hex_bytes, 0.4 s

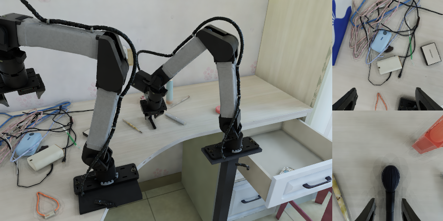R -68 572 929, -18 91 38, 94 4 35, 38. L -424 342 657, -26 87 41, 83 -1 55, 81. Camera 605, 0 50 86, 100 0 0

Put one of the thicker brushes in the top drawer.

7D68088337DE7F17F79C78008008008008008001E5
